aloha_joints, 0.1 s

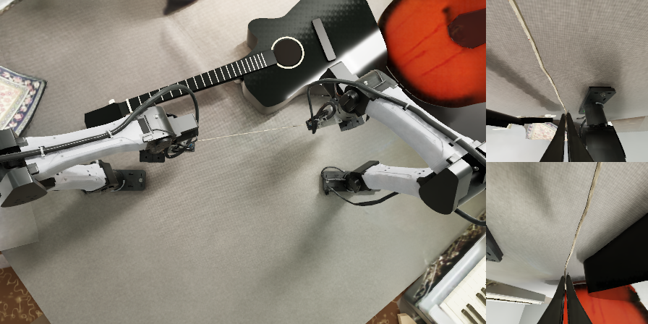R joints 32 82 56 -71 19 -76, 202 -338 103, 8 -32 -94, 95 32 -3, 1. L joints -65 88 60 -82 -8 23, 97 258 101, -1 38 -93, -100 -1 1, 1. Camera -3 9 825, 8 -4 -100, 1 -100 4
[-1.130, 1.540, 1.043, -1.439, -0.148, 0.409, 0.01, 0.551, 1.440, 0.985, -1.234, 0.328, -1.323, 0.01]

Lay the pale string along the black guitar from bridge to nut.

[-1.037, 1.502, 1.148, -1.548, -0.103, 0.316, 0.00, 0.481, 1.518, 1.177, -1.345, 0.319, -1.284, 0.00]
